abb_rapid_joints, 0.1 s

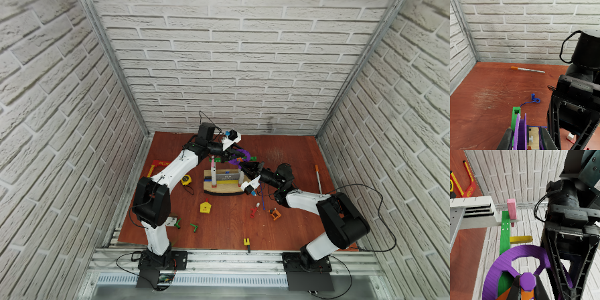R joints 26 92 38 58 -39 -86, 342 -26 235, 43 90 5, 0 -6 100, 12. L joints -24 106 90 -15 59 28, 381 -23 281, 5 -96 -27, -100 -5 0, 25. Camera -107 56 915, 62 -1 -79, 1 -100 2
T_ROB_R: MoveAbsJ [25.7,92.1,37.9,58.4,-38.5,-86.4], vmax, fine, tool0;
T_ROB_R: g_MoveTo 12.1;
T_ROB_L: MoveAbsJ [-23.8,105.6,89.6,-15.4,59.1,28.0], vmax, fine, tool0;
T_ROB_L: g_MoveTo 25.1;

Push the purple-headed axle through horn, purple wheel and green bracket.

T_ROB_R: g_MoveTo 0.0;
T_ROB_L: MoveAbsJ [-23.6,105.9,89.9,-14.9,59.4,28.1], vmax, fine, tool0;
T_ROB_L: g_MoveTo 25.3;
